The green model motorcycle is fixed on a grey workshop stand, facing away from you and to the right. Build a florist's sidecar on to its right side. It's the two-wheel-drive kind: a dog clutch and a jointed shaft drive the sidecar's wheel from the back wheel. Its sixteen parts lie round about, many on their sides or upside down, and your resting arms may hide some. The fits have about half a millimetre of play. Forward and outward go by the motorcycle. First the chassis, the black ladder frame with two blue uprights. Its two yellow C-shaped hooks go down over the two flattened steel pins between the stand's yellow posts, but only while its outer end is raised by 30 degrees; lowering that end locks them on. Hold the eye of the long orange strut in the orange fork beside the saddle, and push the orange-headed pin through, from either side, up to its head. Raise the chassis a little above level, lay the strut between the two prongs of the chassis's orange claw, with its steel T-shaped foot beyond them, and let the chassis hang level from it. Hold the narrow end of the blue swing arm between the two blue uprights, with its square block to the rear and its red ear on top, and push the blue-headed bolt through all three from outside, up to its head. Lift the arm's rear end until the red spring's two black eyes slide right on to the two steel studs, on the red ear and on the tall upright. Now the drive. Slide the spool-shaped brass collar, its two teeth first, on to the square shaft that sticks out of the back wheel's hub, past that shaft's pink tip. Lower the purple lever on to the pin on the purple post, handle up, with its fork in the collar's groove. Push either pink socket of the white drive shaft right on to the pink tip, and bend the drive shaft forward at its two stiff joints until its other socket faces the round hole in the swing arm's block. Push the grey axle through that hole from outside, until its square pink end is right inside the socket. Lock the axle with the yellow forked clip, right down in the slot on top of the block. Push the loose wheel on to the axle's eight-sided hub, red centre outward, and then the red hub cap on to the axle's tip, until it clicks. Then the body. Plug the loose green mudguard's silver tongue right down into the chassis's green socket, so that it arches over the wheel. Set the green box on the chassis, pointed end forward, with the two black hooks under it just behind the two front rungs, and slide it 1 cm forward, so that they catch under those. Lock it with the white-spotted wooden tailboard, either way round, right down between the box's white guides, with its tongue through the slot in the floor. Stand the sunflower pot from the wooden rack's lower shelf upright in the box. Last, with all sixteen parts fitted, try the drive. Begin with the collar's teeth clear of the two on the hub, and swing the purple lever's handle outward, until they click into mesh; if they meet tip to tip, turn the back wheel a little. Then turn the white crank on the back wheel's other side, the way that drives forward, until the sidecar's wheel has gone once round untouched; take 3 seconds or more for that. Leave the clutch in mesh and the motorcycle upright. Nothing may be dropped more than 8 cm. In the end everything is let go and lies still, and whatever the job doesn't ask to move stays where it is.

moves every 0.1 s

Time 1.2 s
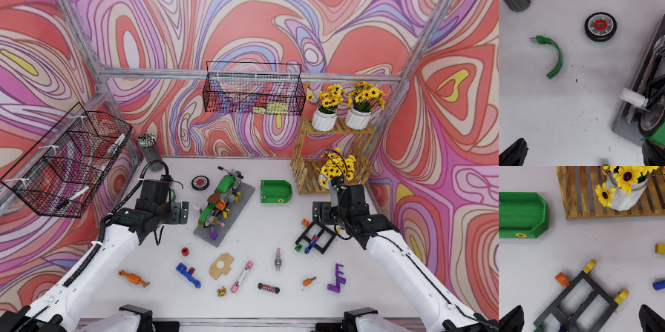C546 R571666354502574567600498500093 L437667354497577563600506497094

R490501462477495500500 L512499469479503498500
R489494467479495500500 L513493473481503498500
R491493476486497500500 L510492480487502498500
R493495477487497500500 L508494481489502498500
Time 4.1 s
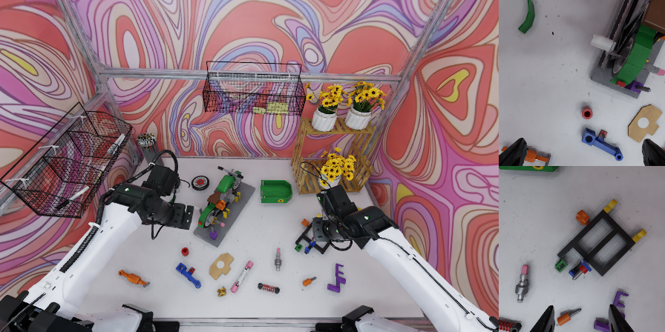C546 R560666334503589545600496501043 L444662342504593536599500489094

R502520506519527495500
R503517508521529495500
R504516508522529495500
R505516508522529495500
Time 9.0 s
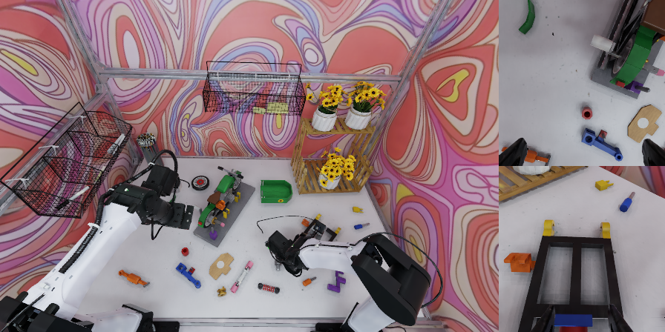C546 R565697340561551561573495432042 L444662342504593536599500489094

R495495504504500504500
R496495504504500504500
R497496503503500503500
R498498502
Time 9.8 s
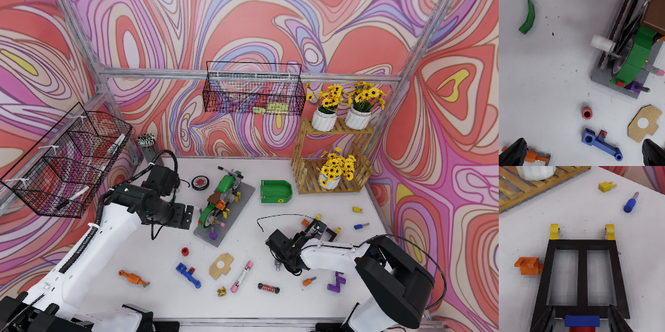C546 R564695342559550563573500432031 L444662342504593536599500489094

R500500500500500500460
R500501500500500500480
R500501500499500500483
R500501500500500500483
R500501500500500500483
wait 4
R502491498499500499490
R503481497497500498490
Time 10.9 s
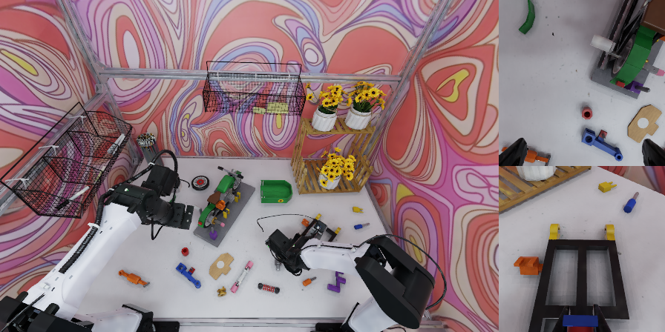C546 R564695342559550563573500432018 L444662342504593536599500489094

R501471498499500499490
R498463502501500501490
R498471502
R500483500
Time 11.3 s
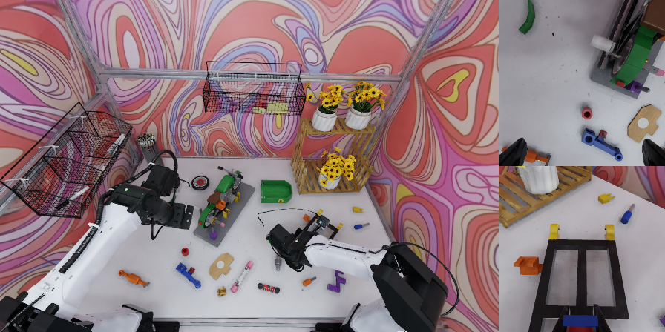C546 R564687342559550563573501432018 L444662342504593536599500489094

R501492499
R500494499
R499494500
R499494501
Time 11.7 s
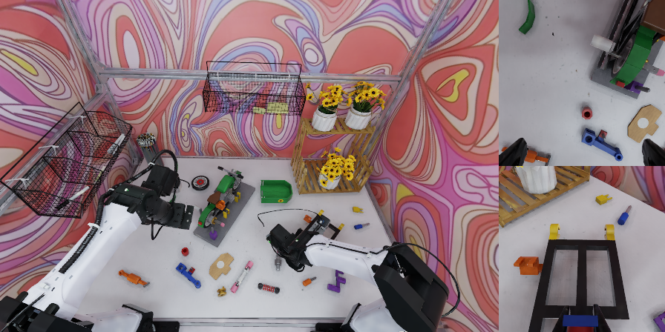C546 R565687341560550562573499432018 L444662342504593536599500489094

R499494502
R498495501
R499497501
hold
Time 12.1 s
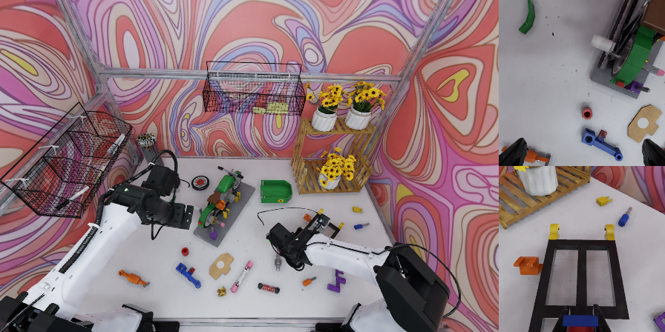C546 R564686342559550563573499432018 L444662342504593536599500489094

hold
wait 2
R500497492499496500490
R499494485498492500490
R492490485495485499490
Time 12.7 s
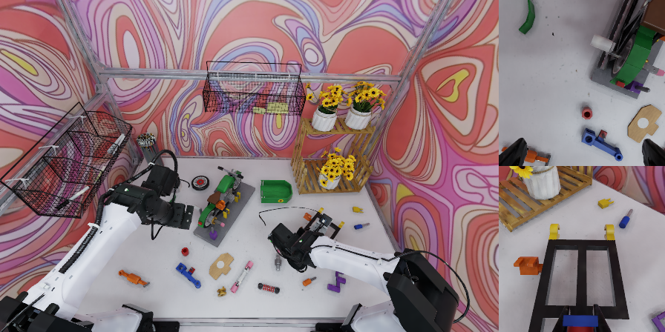C546 R564682340556550566575503434018 L444662342504593536599500489094

R483491488491479497490
R476493496488475495490
R472494501487473494490
R469495505487472494490
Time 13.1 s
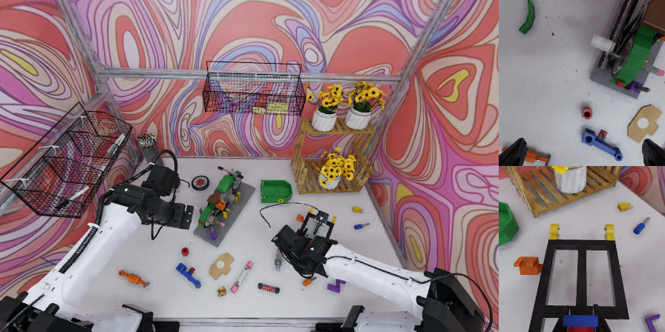C546 R559678339543555572587495452018 L444662342504593536599500489094

R464493508488471496490
R460490512490470497490
R458487514491470499490
R458487516492470500490
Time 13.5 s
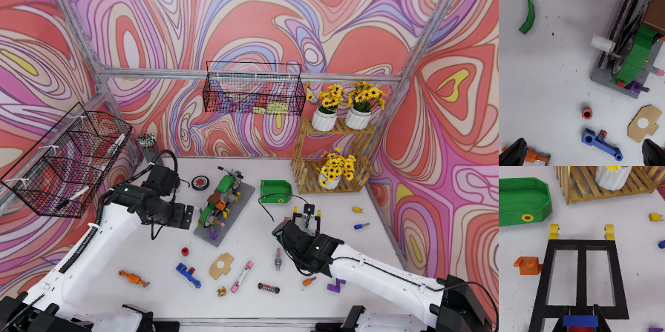C546 R551676340528561574596487474018 L444662342504593536599500489094

R458487517492470501490
R459486518492470501490
R457486518492469502490
R455487518492469502490
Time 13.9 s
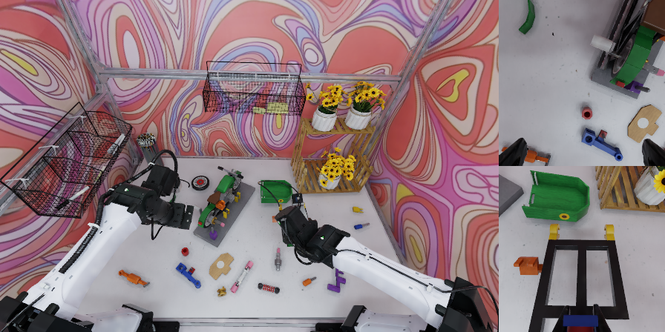C546 R542671345508569572599484504018 L444662342504593536599500489094

R454490518491468501490
R454491518491468501490
R455491517491468502490
R456492516491468502490
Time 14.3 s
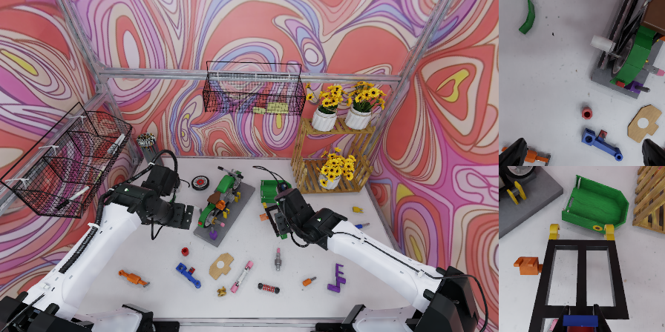C546 R532667351491576565594485530018 L444662342504593536599500489094

R456493515491467502490
R456494515491467502490
R457495515491467502490
R459496513491469502490
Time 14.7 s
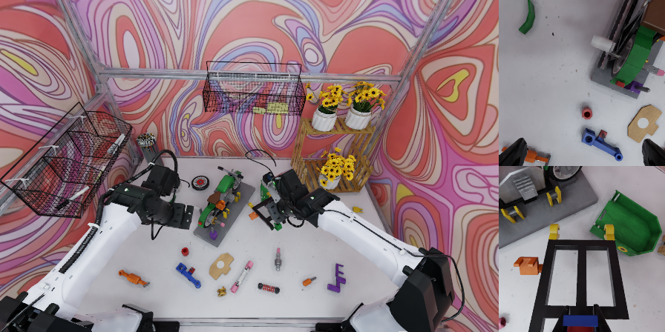C546 R523665357477582553583488555018 L444662342504593536599500489094

R462497512492470503490
R466499507492472503490
R470502503492474503490
R473502501492477503490
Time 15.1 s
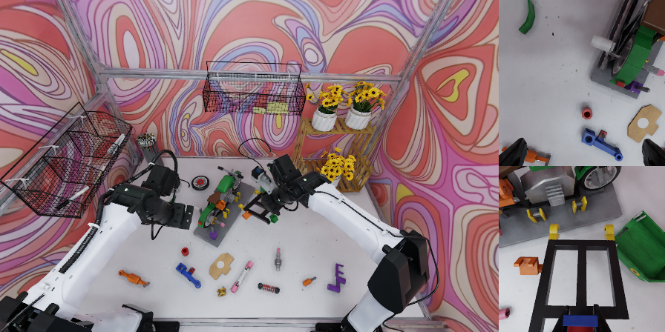C546 R517664361468585541569491572018 L444662342504593536599500489094

R475502502493480503490
R476502504493482504490
R477502506494483504490
R478503506494484504490
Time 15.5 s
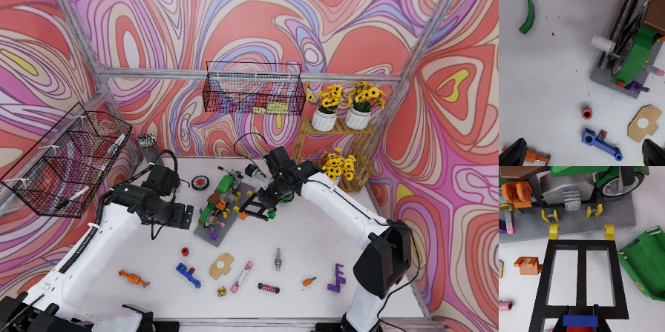C546 R513663364464588532558494581018 L444662342504593536599500489094

R479504505494485504490
R479505505494486505490
R479505506495488505490
R482505505496491505490
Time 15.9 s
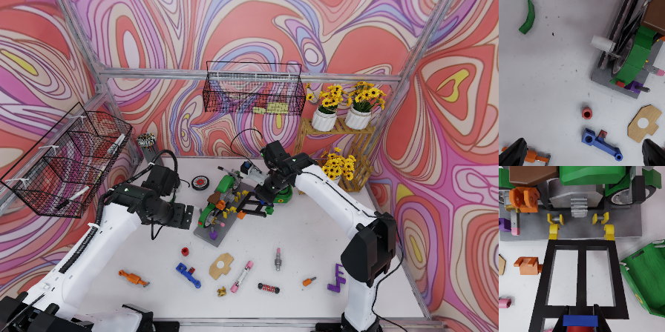C546 R510663366462589526551496586018 L444662342504593536599500489094

R483505505496493506490
R484505505497495506490
R483505507498496506490
R482505508498496506490
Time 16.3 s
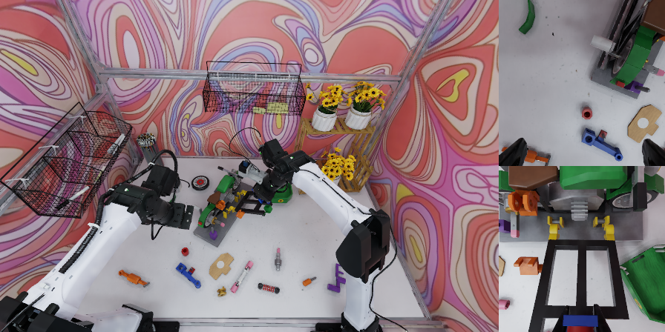C546 R509664367462589525549497587018 L444662342504593536599500489094

R482505509498496506490
R482505509498497506490
R484505506498497506490
R486505503498496506490
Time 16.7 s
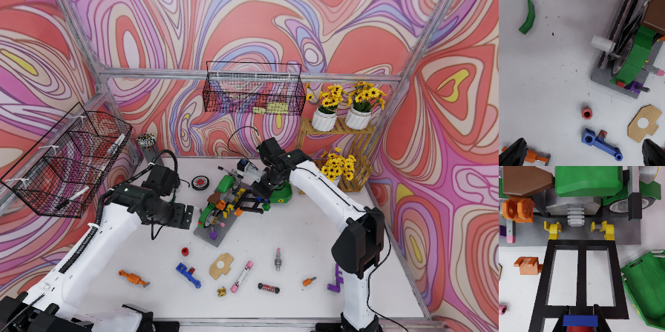C546 R508664370462589525549497587018 L444662342504593536599500489094

R487504502498497506490
R487504502498497506490
R486504502498496506490
R486504502498496506490
R488503502499497506490
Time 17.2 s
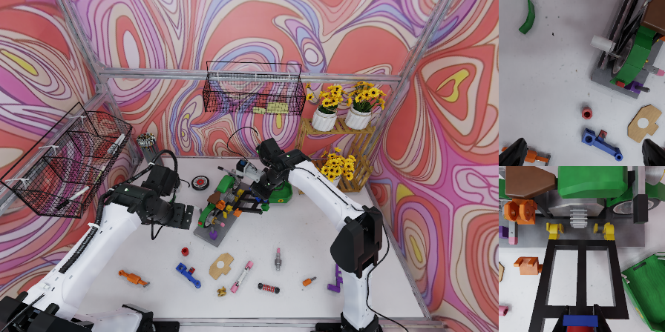C546 R507665370461589523549499587018 L444662342504593536599500489094

R490500502500498505490
R494498501500498504490
R497499500
hold
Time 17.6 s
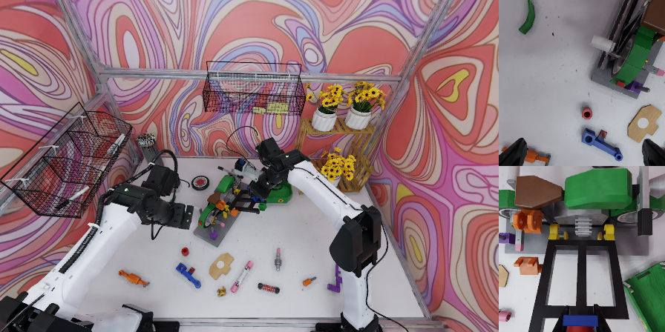C546 R504665370456587522547501588018 L444662342504593536599500489094

hold
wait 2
R501503501501501500490
R500504502
R502507501
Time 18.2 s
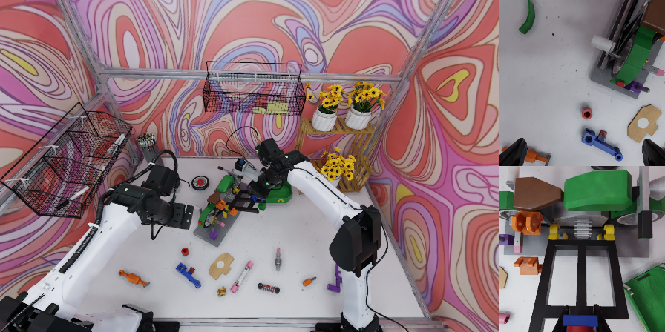C546 R504665371455587522546501589018 L444662342504593536599500489094

R504508498
R505507497
R505501497
R503495498
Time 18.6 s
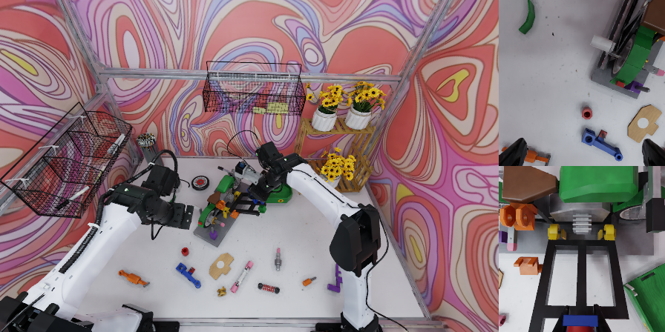C546 R504669371456587521547502588018 L444662342504593536599500489094

R502493497
R502493497
R503493497
R502492497
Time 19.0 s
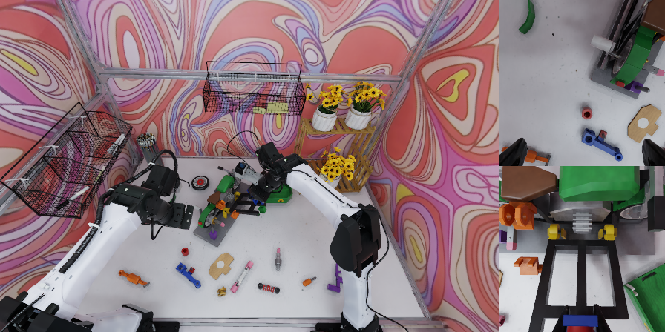C546 R504670371456587521547502588018 L444662342504593536599500489094

R502492497
R501492498
R501496499
hold
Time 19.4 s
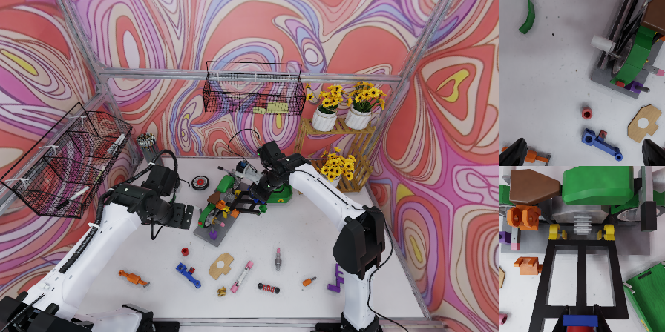C546 R505667370455586523547501588018 L444662342504593536599500489094

R501502500
R501503500
R501502500
R501502500
R501502500
R500502500
R500502500
R500502500
R500502500
R500504500
R500506500
R500507500
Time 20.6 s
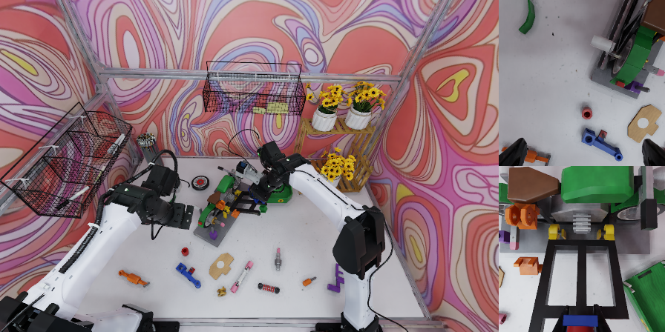C546 R505668370456587523547501588018 L444662342504593536599500489094

R500506500
R499504501
R498502501
R498502501
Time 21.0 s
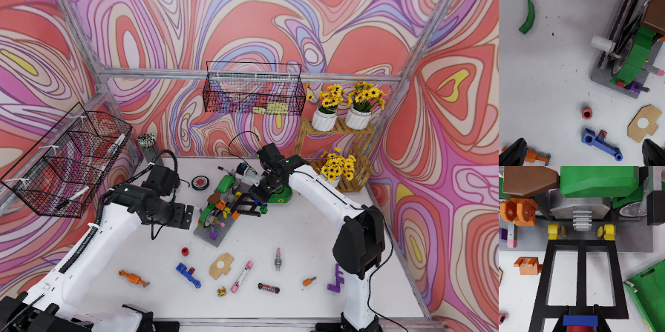C546 R505669370456587522547501588018 L444662342504593536599500489094

R499501501
R499501501
R499501501
R499502501
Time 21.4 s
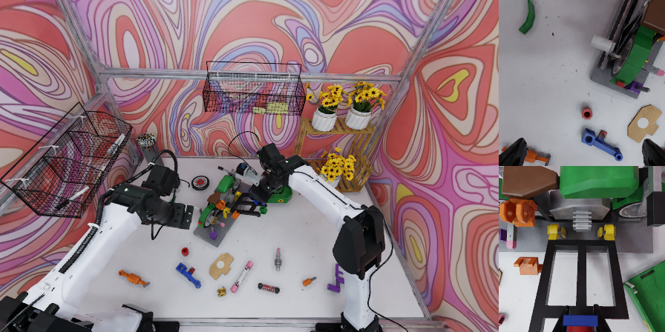C546 R505670370456587523547501588018 L444662342504593536599500489094

R499504501
R499505501
R499506500
R500504500
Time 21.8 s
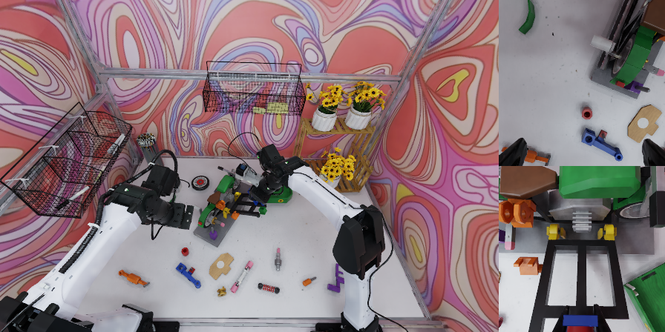C546 R505671370456587523547501588018 L444662342504593536599500489094

R501503500
hold
hold
hold
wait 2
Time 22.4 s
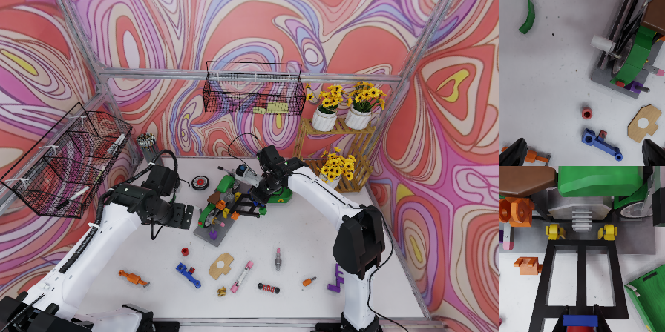C546 R505672370456587523547501588018 L444662342504593536599500489094

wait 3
R500501500
R499504501
R499505501
R500506501499500499490
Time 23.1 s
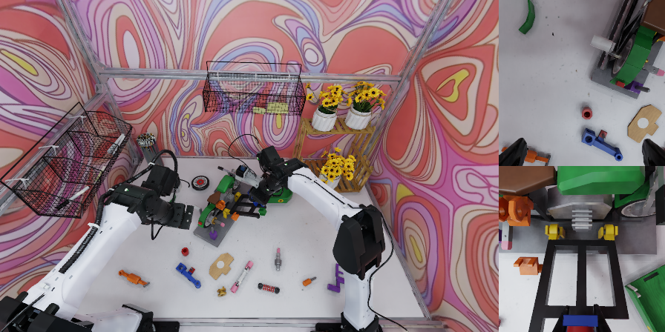C546 R505673370456587523547501588018 L444662342504593536599500489094

R501507500
R502509499498500498490
R502508499
R502507498
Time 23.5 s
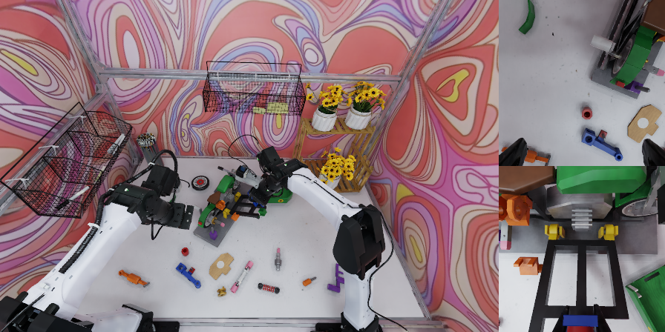C546 R505673370456587523547501588018 L444662342504593536599500489094

R502507499
R502507498
R502507499
R501507498
R501507498
R502507498
R502507499
R502506499
R501506498
R501506498
R501506498
R501506498
R501505498
R501504498
R501503499
R501502499
R501502499
R501502499
R500502499
R501502499
R501502499
R501502500
R500502499
R500502499
R504506497503500505490
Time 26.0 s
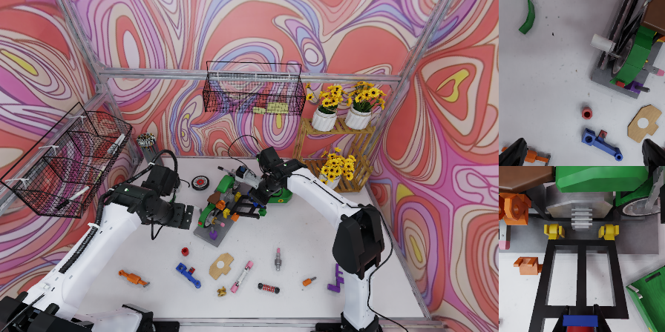C546 R505674370456587523547501588018 L444662342504593536599500489094

R509509496506500511490
R511514493508500516490
R511515493509500518490
R510516493509500518490
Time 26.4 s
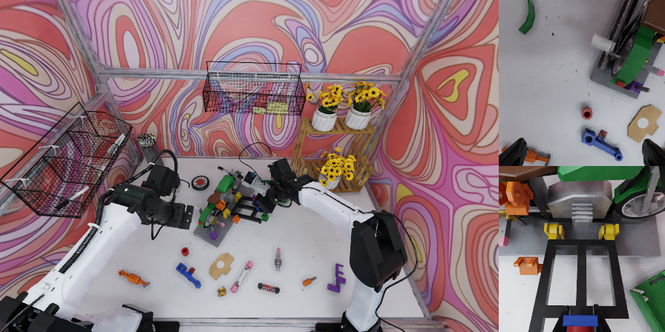C546 R508678368443576530547501588018 L444662342504593536599500489094

R510516494509500518490
R509516494509499518490
R508516494509499518490
R507517495509500519490
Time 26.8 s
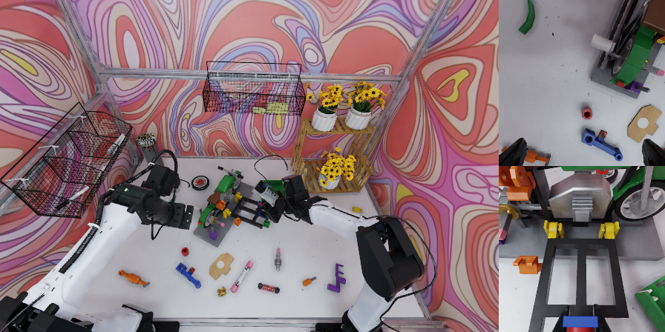C546 R512684367430561536546500589018 L444662342504593536599500489094

R505515495509500518490
R503509496507500514490
R502507498506500512490
R502506498505500511490
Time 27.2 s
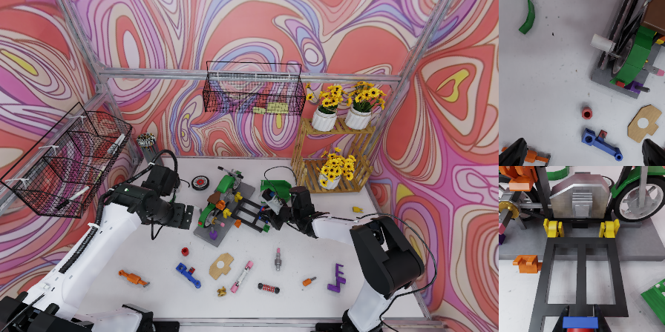C546 R513689366423549541547500588018 L444662342504593536599500489094

R502506498505500510490
R502505498505500510490
R501502499504500508490
R501503498503500508490
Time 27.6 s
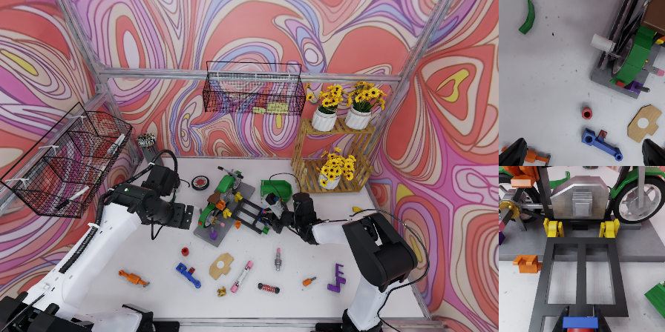C546 R514692365420541543547500588018 L444662342504593536599500489094

R501503498504500508490
R501504498504500508490
R501501498502500506490
R500498498501500504490
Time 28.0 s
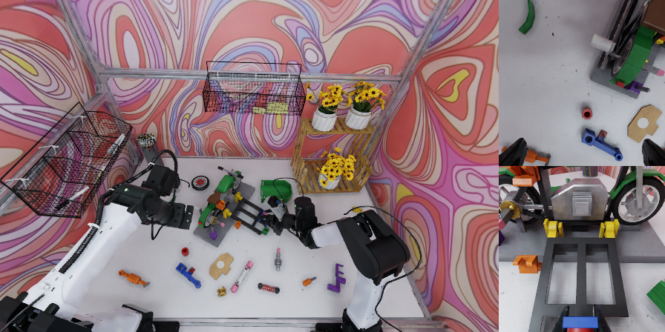C546 R514694365417536544547500588018 L444662342504593536599500489094

R500498498
R500498498
R500498498
R500498498
R500498498
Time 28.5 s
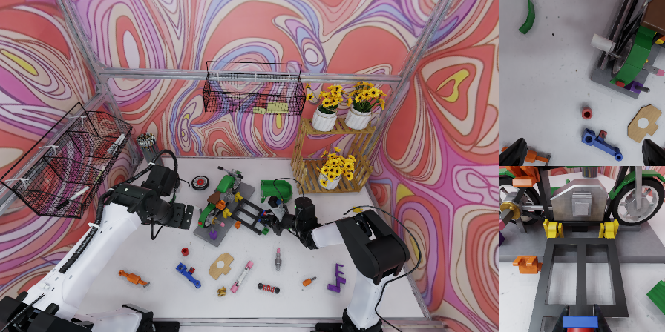C546 R514694365417535544547500588018 L444662342504593536599500489094

R500498498
R500498498
R500498498
R500498499
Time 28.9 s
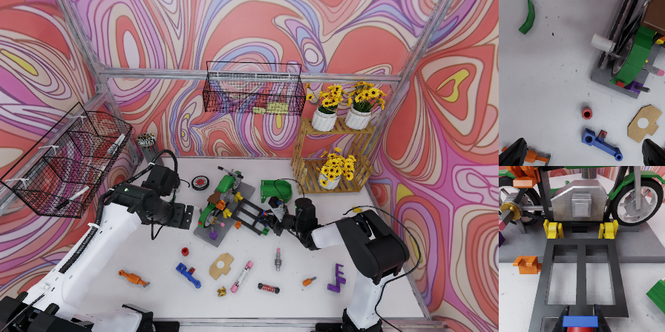C546 R514694365417534545548500588018 L444662342504593536599500489094

R500498499
R500498499
R500499499
R500500500
R500500500500500500515
R500500500500500500515
R500499500500500500513
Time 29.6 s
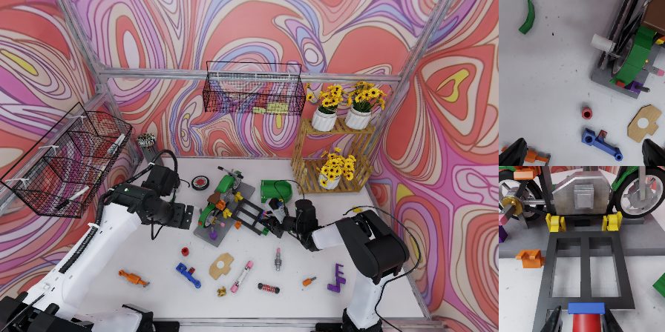C546 R515695364417536543548504588031 L444662342504593536599500489094

R498492505504500500500
R497487509507500501500
R497486509507500501500
R497486509507500501500
R497487509507500501500
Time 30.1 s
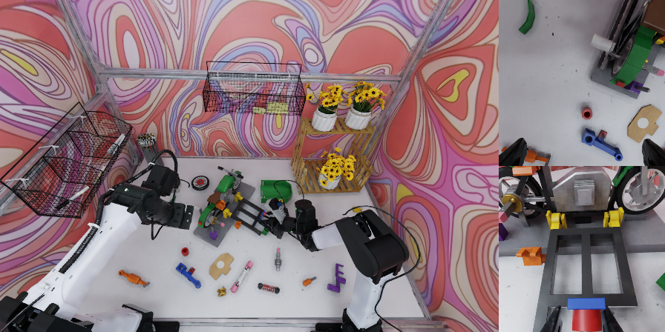C546 R515696363417537543548505588031 L444662342504593536599500489094

R498489507506500501500
R499493504504500500500
R499496502
R500498501
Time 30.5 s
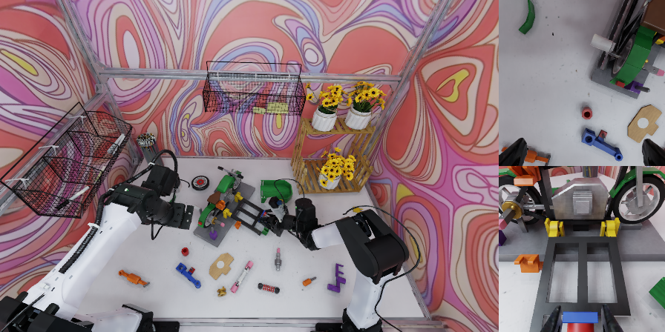C546 R514694365417534544547502588031 L444662342504593536599500489094

hold
hold
hold
R505498496 L495509495499494500460
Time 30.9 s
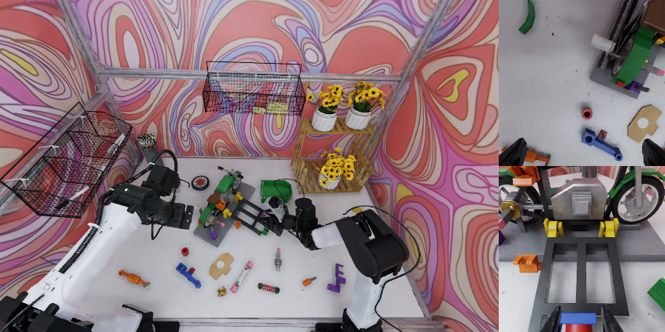C546 R514694365417534544547501588031 L444662342504593536599500489085

R509497491499498500500 L491518489499489499460
R521492486499499500500 L485525484498481499471
R531491481498500500500 L481524482499476499491
R524497482 L478521485500472499495
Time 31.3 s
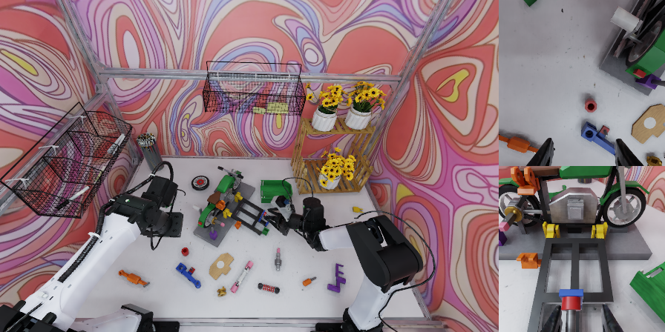C546 R521689364418532548550498587031 L441669336499594533600499503049

R511503485497498500500 L476521486501470499500
R501509488496497499500 L474521485500469499500
R499512487495497499500 L473521485500469499500
R499511488495497499500 L473521484500468499500
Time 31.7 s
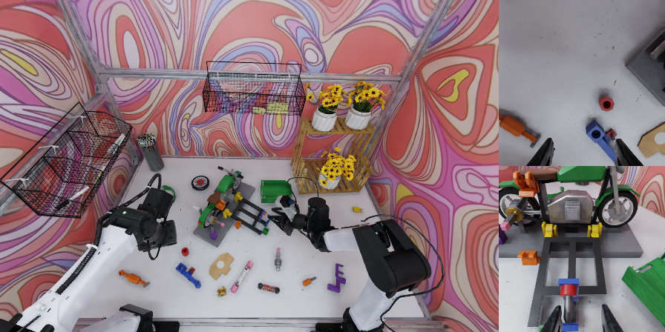C546 R523688363418532548550498587031 L434676330492595530595499531049

R499510489495497500500 L473521483500468499500
R499508491496498500500 L473521482499469499500
R499505494497498500500 L472521482499469500500
R499503497 L472521481499469500500
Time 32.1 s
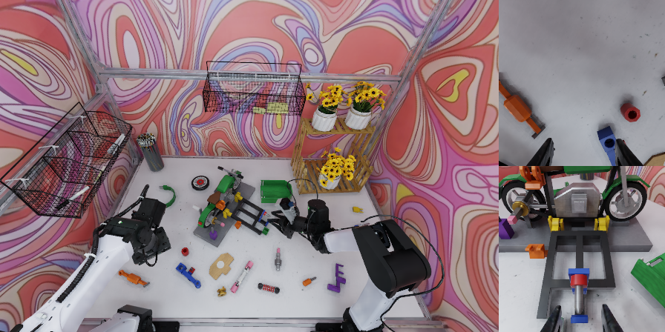C546 R523690361418534545548501588031 L427683324486596524582498557049

R499501499 L473522480499469500500
L472521480499469500500
L472521479498470500500
L473519480498471500500
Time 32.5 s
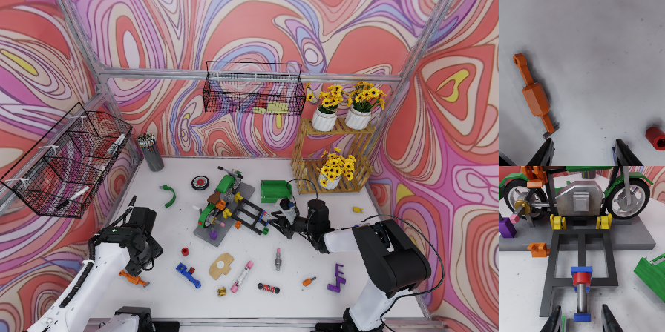C546 R523690360417535544548502588031 L419690318481597517562498579049

L475517481498474501500
L482512486499481501500
L484510488499486502500
L485509489499489501500
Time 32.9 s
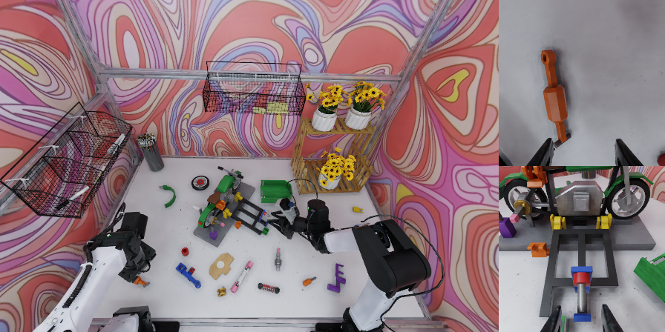C546 R523690360417535544548502588031 L414693315479597513546498589049

L488508490498491502500
L489506490498494502500
L490505490498496502500
L489504488498496502500
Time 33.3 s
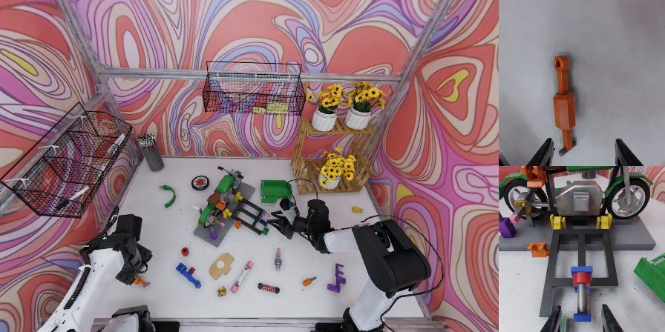C546 R523690360417535544548502588031 L411695314478597512540498592049

L489504488497497501500
L490504488497498501500
L491505488497499501500
L494505489497500501500
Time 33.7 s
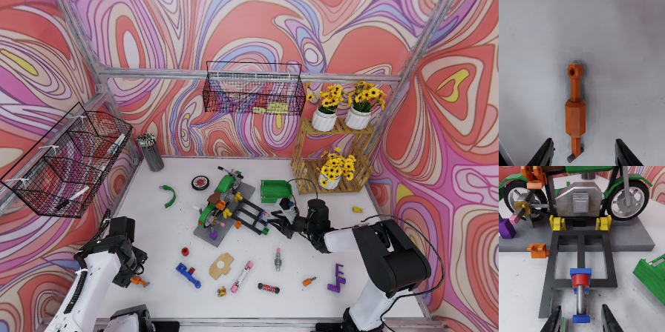C546 R523690361417534544548501588031 L408695312477597511536498593049

L496504492497501501500
L498504494497501500500
L499504494497500500500
L499504494497500500500
